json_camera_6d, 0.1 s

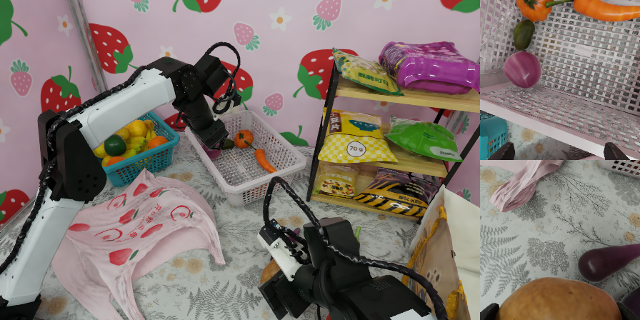R 76 218 556, -39 20 90, 76 -49 43, 85. L -78 -59 776, 15 42 90, 65 64 -41, 68. Camera 615, 0 -78 -63
{"right": {"position": [0.076, 0.218, 0.556], "rotation": [-0.525, -0.850, -0.040, 0.758, -0.488, 0.433], "gripper": 0.085}, "left": {"position": [-0.078, -0.059, 0.776], "rotation": [0.742, -0.648, 0.173, 0.653, 0.638, -0.408], "gripper": 0.068}}

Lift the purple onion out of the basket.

{"right": {"position": [0.088, 0.256, 0.546], "rotation": [-0.600, -0.785, 0.156, 0.751, -0.484, 0.449], "gripper": 0.045}, "left": {"position": [-0.085, -0.058, 0.822], "rotation": [0.782, -0.598, 0.173, 0.623, 0.752, -0.216], "gripper": 0.067}}
